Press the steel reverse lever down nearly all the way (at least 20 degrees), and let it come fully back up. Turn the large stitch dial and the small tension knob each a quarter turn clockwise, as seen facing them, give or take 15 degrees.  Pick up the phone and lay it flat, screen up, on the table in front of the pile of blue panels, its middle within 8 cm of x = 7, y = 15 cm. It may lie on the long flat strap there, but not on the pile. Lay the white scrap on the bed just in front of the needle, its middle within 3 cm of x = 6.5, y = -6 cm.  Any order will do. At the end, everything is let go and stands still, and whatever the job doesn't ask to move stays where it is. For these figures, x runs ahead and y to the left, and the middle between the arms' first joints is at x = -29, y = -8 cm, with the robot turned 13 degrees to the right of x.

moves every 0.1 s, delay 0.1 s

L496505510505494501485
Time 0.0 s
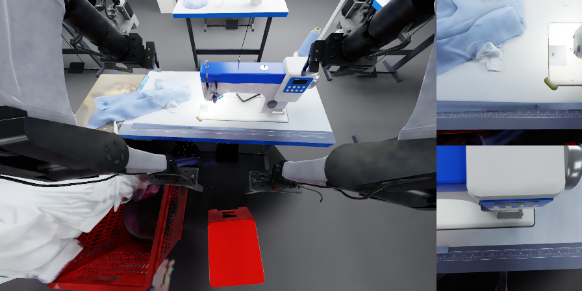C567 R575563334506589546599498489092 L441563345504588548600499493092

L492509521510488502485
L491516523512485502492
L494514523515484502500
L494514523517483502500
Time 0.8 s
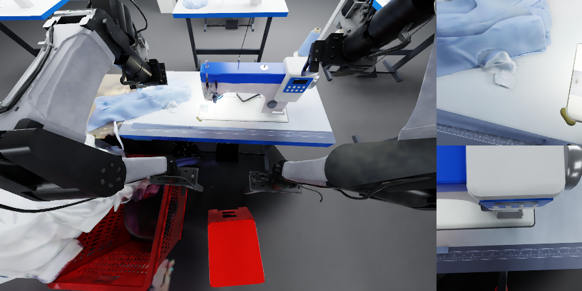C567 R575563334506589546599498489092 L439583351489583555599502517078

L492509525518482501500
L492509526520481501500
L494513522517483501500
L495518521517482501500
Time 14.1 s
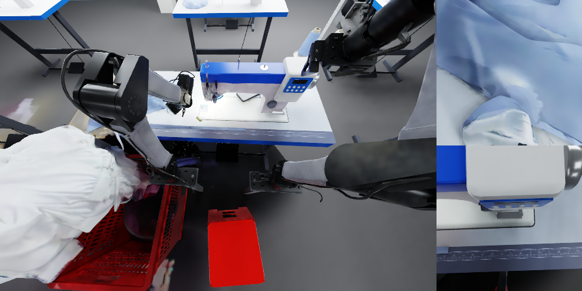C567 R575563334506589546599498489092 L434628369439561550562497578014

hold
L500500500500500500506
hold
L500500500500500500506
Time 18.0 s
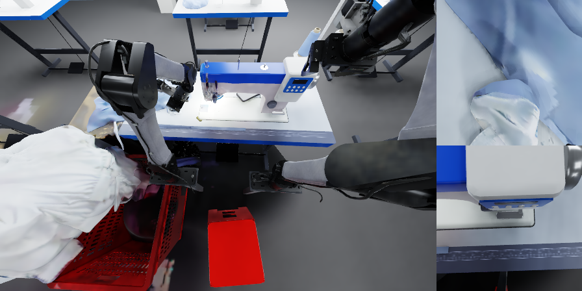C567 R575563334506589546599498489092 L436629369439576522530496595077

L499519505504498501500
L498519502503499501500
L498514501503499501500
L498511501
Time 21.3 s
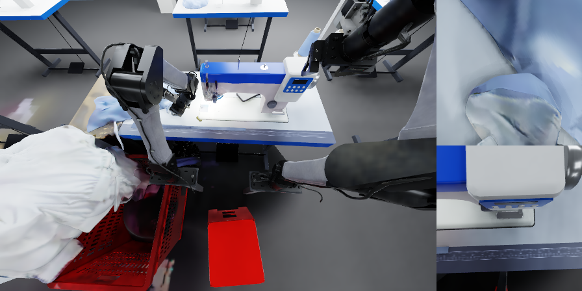C567 R575563334506589546599498489092 L434638367436574520529499596059

L502501502501500498492
L502501502501500499495
L502501502501500499495
L502501502501500499506
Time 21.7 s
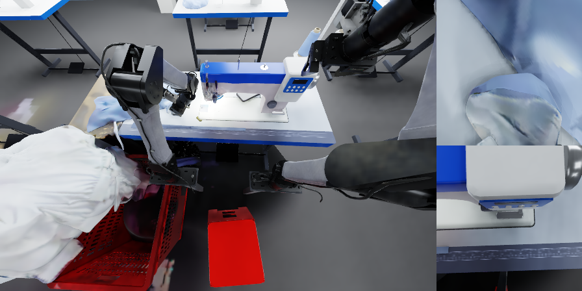C567 R575563334506589546599498489092 L434638367436574520529499596059

L502500502
L502501502
L502501502
L502501502
L502500502
L502500502
L502500502
L502501502
L502501502
L502500502
L502501502
L502500502
L502497501502500498500
L502493500503500498500
L502489498504500498500
L502485496505500498500
L501484495504500498500
L502482496504500498500
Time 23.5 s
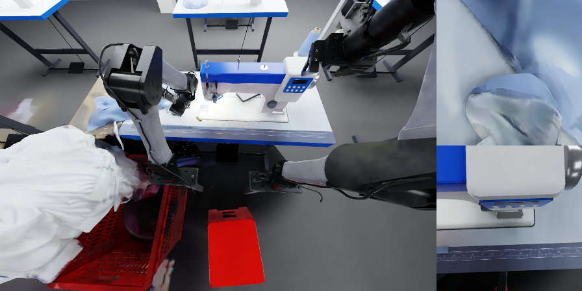C567 R575563334506589546599498489092 L434638367437575522529496596059

L501482497503500499500
L500483498
L499483498
L499483498503500501500
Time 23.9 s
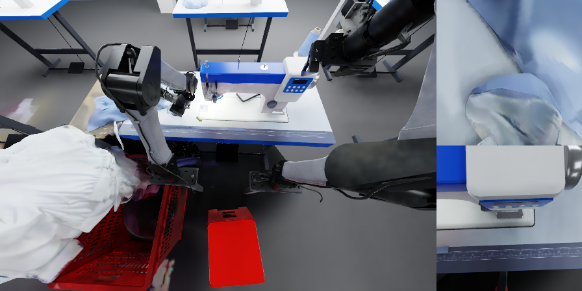C567 R575563334506589546599498489092 L435638366439576523529495596059

L499483498503500501500
L499483498
L498484500502499502500
L496486500502499503500
L495490499500499503500
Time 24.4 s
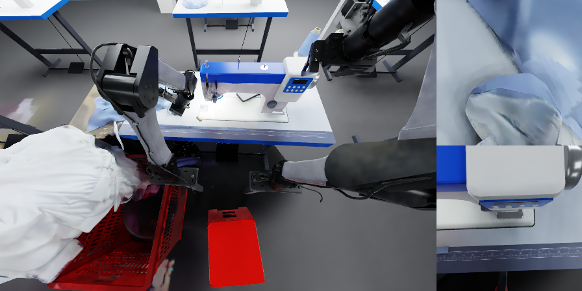C567 R575563334506589546599498489092 L436636366440577524529492595059

L495492499500499503500
L496494500500500503500
L497495501501500503500
L498495502
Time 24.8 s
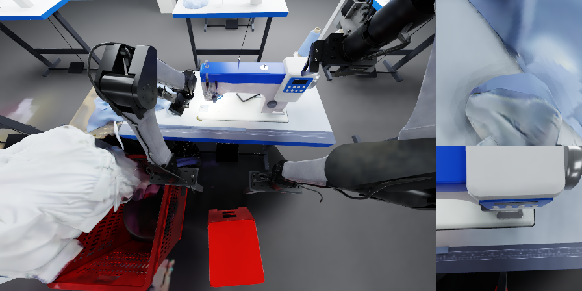C567 R575563334506589546599498489092 L435635365440576524529493596059

L498496502
L499498502
L500499502
hold
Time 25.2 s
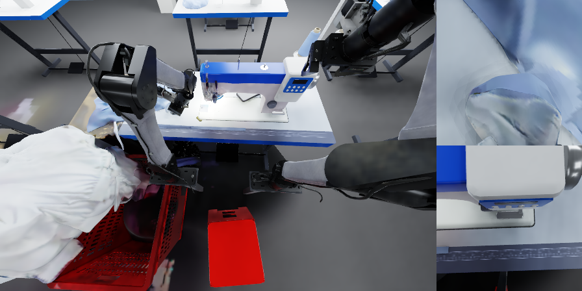C567 R575563334506589546599498489092 L434634365438575524528493596059

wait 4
L504498507502508501500
L508497513503517502500
L509497510503523502500
L511499506502526503500
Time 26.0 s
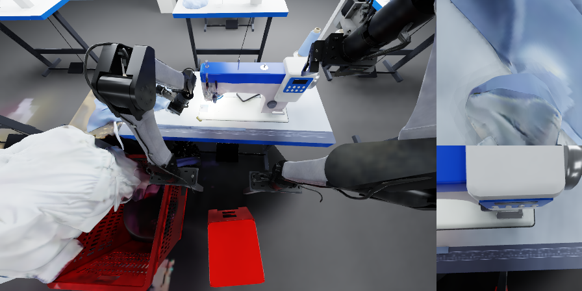C567 R575563334506589546599498489092 L435633366439574529535492594059

L514501503502528503500
L517502503501529502500
L519502504502530502500
L520501506502530501500
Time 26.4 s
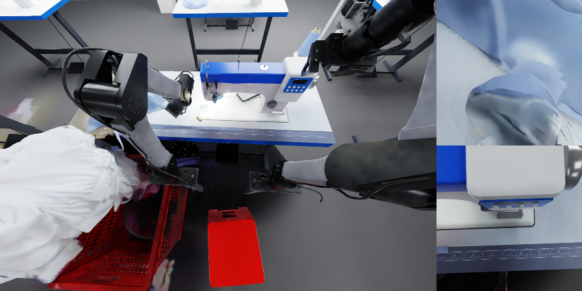C567 R575563334506589546599498489092 L435632364443571541555495584059

L521501505503531502500
L523500505503533502500
L525499503504533502500
L527498503504533501500
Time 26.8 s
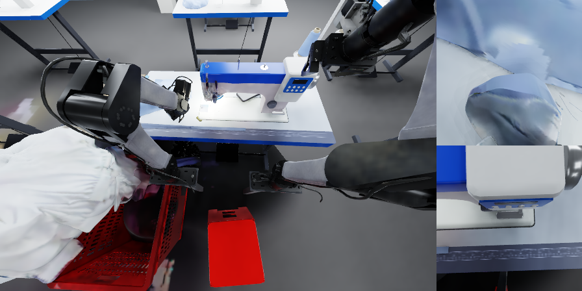C567 R575563334506589546599498489092 L438632361453570553574499567059

L529497503506533501500
L531497502506532501500
L535497500507531500500
L538495500508530500500
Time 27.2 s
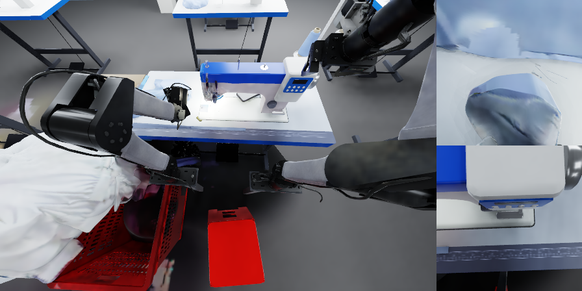C567 R575563334506589546599498489092 L443632358467569565590501544059

L542494499510529499500
L543493498510527499500
L548491497512526498500
L553489497514526497500
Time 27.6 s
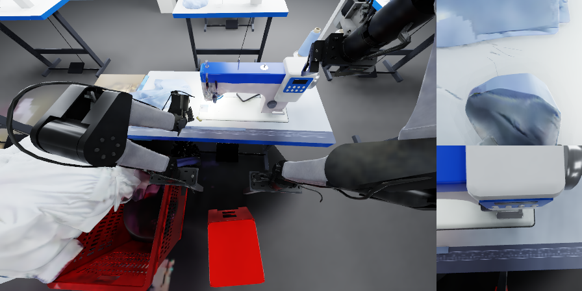C567 R575563334506589546599498489092 L451632355480566573597502525059

L556489496515527497500
L557488494515526496500
L548487497513522496500
L548487496513522495500
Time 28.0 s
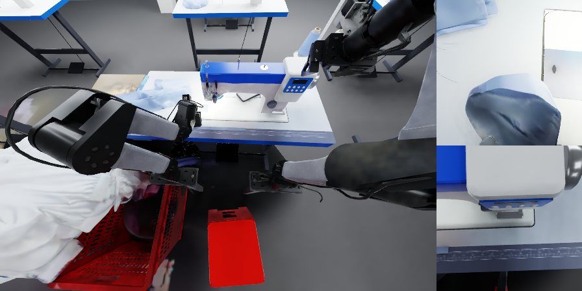C567 R575563334506589546599498489092 L466632351498559581600502501059

L548488494512522495500
L546492491510521496500
L542498497507519497500
L536501502505517497500
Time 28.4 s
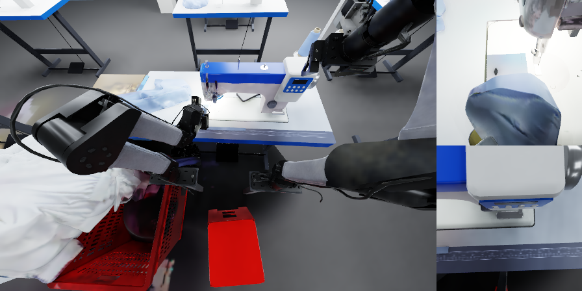C567 R575563334506589546599498489092 L477630349512553584599502485059

L528502504504514496500
L524498509505511495500
L522494514506508494500
L519494516506506494500
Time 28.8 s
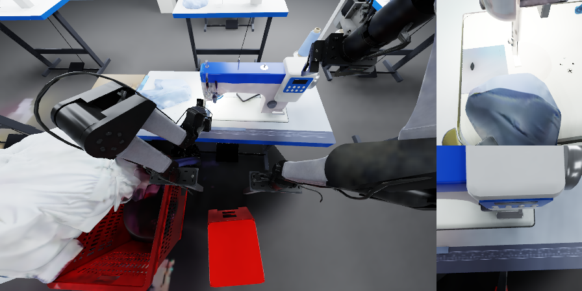C567 R575563334506589546599498489092 L479634350515555582598503480059

L517492514506506494500
L515494509505506495500
L512497506503505496500
L511500504502505497500
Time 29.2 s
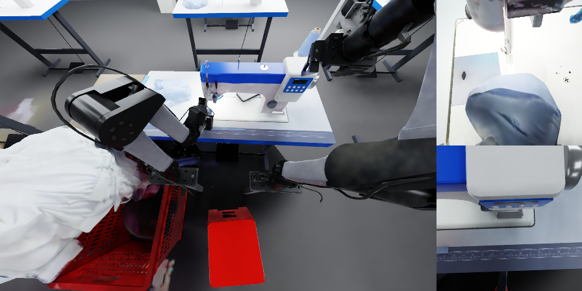C567 R575563334506589546599498489092 L481635352516554583598503480059

L510502503502505497500
L509503502501505497500
L510500503502505496500
L510498503502505496500
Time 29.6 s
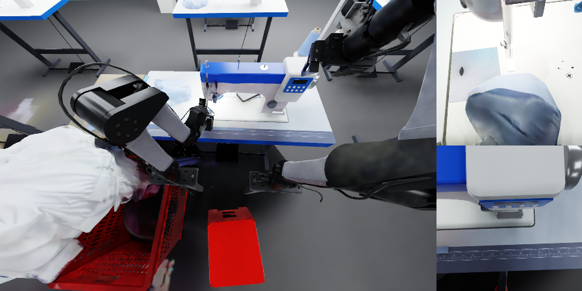C567 R575563334506589546599498489092 L481636352515555582598503480059

L510498503502505496500
L510498503502505496500
L510498503502505496500
L510498503502505496500
L509498502502505497500
L507498501502504498500
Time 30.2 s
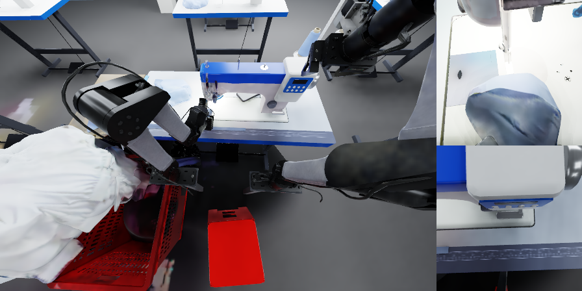C567 R575563334506589546599498489092 L481636353517554582598502479059

L505499500501503498500
L503499499
hold
hold
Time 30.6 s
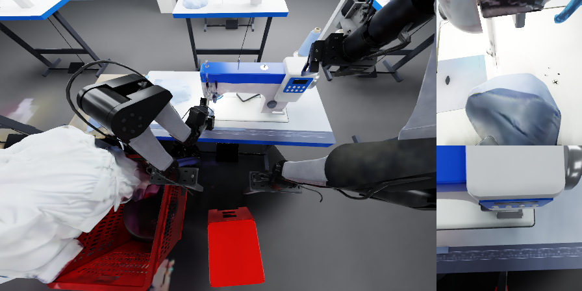C567 R575563334506589546599498489092 L483636353521553582597500475059

hold
hold
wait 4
L499500499500500500515
L499500499500500500515
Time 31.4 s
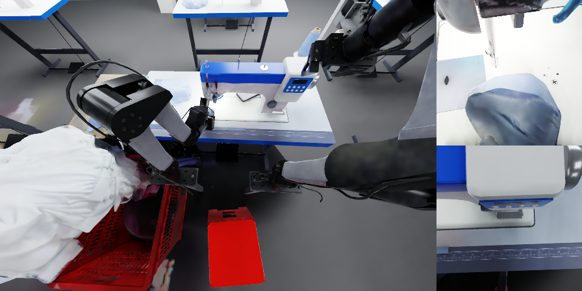C567 R575563334506589546599498489092 L483636353521553582597500475064

L499500500500500500510
hold
hold
hold
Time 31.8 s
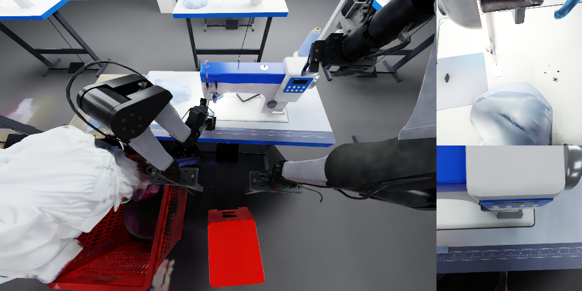C567 R575563334506589546599498489092 L483636353521554582597500475073

L498491496501499500500
L495483492501498500500
L493477488501497500500
L490480486500495502500
L494483487502494502500
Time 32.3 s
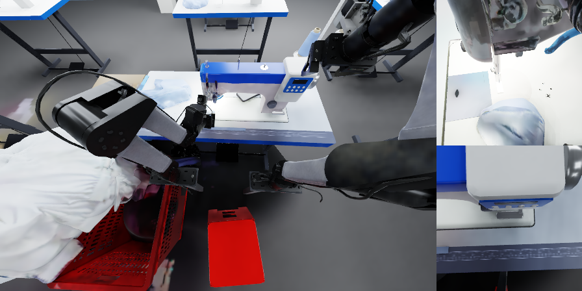C567 R575563334506589546599498489092 L483625352523546586597498476073

L497484490505492501500
L501483494509491499500
L503480498513491498500
L505473500517490496500
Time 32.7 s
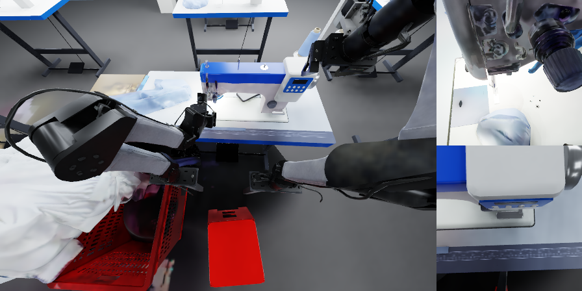C567 R575563334506589546599498489092 L485621349521540589597500477073

L507466502520489494500
L509466501521489494500
L509466501521490493500
L508473501518491496500
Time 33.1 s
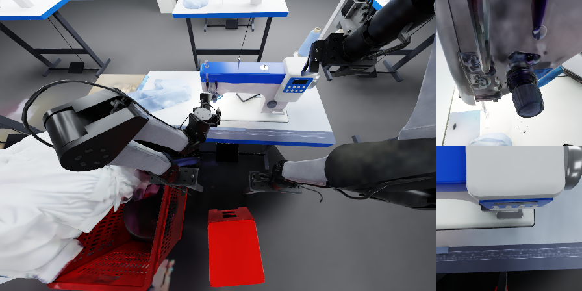C567 R575563334506589546599498489092 L490613349518524595598499482073

L508478502515492497500
L507487507510493498500
L507492511506494499500
L506494512504495499500
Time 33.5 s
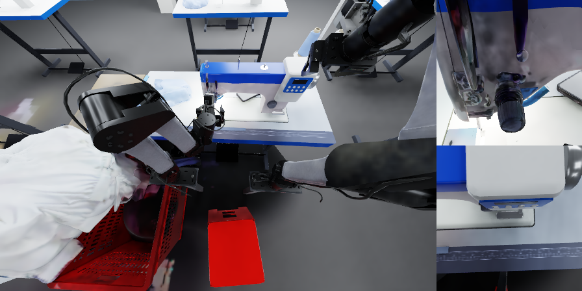C567 R575563334506589546599498489092 L493610350513512598599501487073

L504496512503496499500
L502500512501496500500
L502501512500496501500
L501501513500495501500
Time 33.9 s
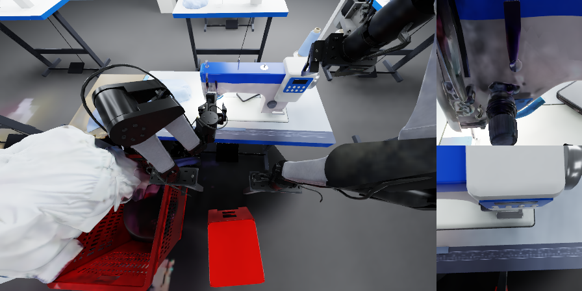C567 R575563334506589546599498489092 L494610352512510599599500488073

L501503512499495501500
L500505512499495502500
L499504510499496502500
L499505507499496502500
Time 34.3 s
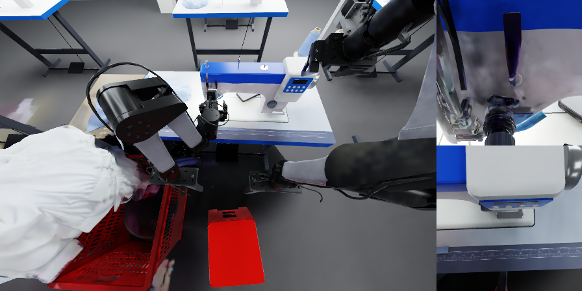C567 R575563334506589546599498489092 L495609354510509599599499490073

L499504505499497502500
L500504504499497502500
L500503504499497502500
L500503504499497502500
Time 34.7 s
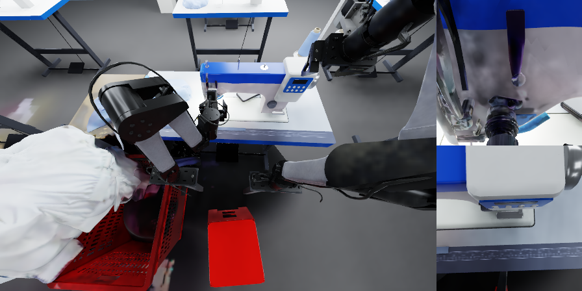C567 R575563334506589546599498489092 L495609355509509599600499491073

L500504503
L499506502
L499506500
L499504500
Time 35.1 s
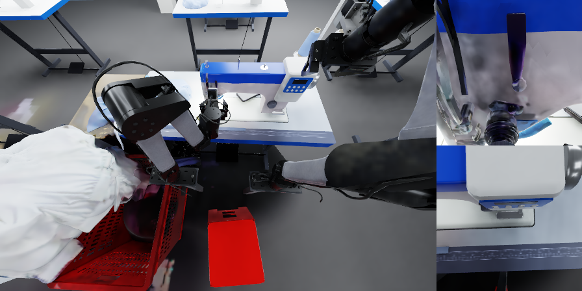C567 R575563334506589546599498489092 L495610356507509599600500493073

hold
hold
hold
hold
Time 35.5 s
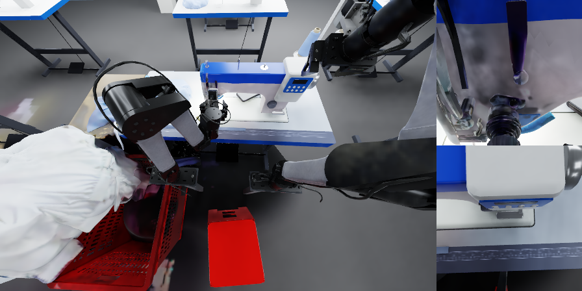C567 R575563334506589546599498489092 L494611356507511599600501493073

hold
L501498500500501499495
L501499500500501499495
L501498500500501499490
L501498500501501499490
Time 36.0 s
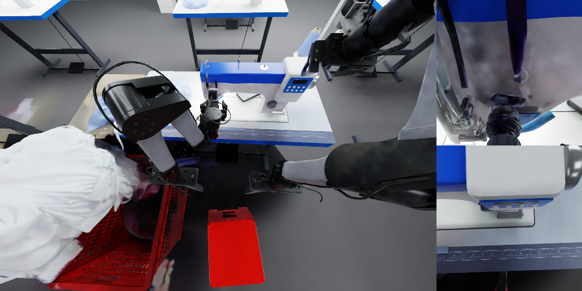C567 R575563334506589546599498489092 L494611356507511599600502493066

L501498500501501499490
L501498500501501499490
L501498500501501499490
L501498500501501499490
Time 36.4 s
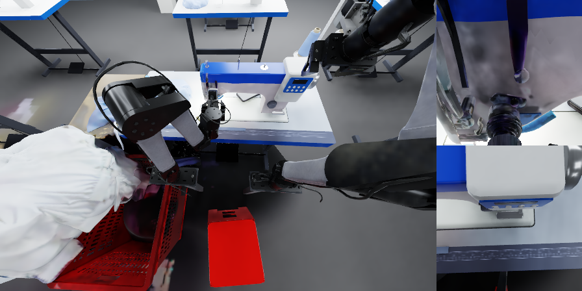C567 R575563334506589546599498489092 L494611356506511599600502493052

L501498500501500499490
L501498500501500499490
L501498500501500499490
L501498500501500499490
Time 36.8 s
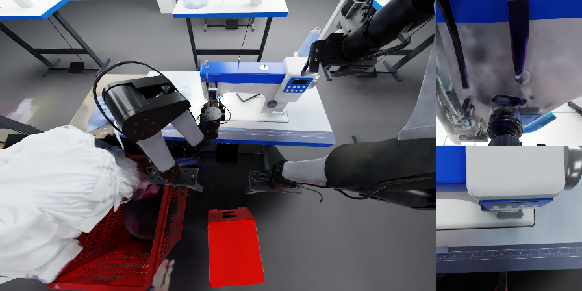C567 R575563334506589546599498489092 L494611356506511599600501493037

L501499500500500499490
L500500499500500500490
L500501499500500500490
L501501499500501500490
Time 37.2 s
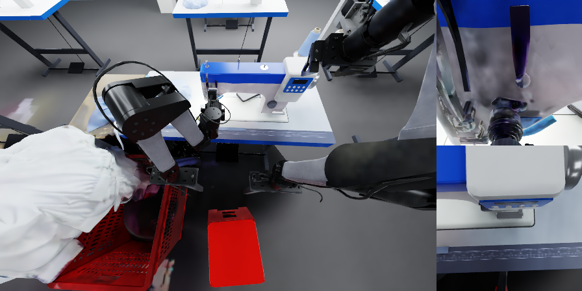C567 R575563334506589546599498489092 L494610356506510599600501494023

L501501500500501500490
L501501500500501500495
L501501499500501500495
L502501499500502515495
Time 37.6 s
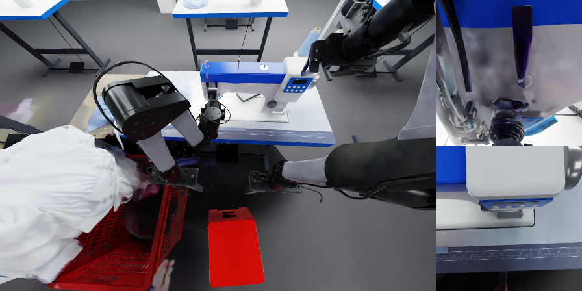C567 R575563334506589546599498489092 L494610356506510599600501494022

L501501499501504530505
L500501500503505549500
L500501500504506563500
L501501500504507573500
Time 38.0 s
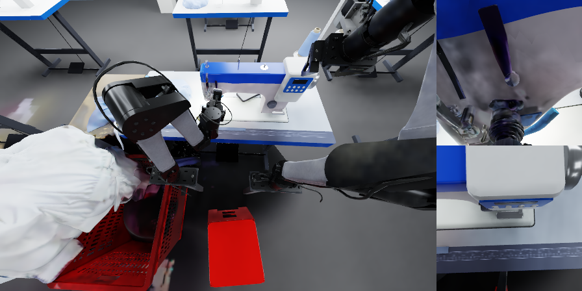C567 R575563334506589546599498489092 L494610356506510599596528492022

L501501499504508579500
L501501500504508579500
L501502500504508578500
L501502500503507567500
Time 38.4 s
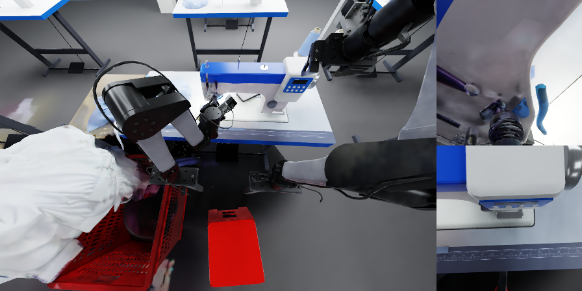C567 R575563334506589546599498489092 L494610356506509599553584489022

L502502499502506557500
L502503499501504539500
L501503500500503524500
L500503500499501513500
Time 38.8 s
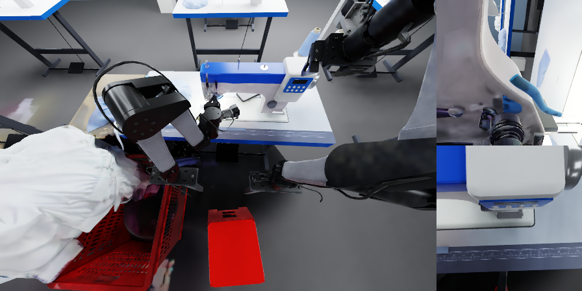C567 R575563334506589546599498489092 L494610356506509599503599490022

L500503500499501507500
L501503500499501504500
L500503500499500503500
L501503500
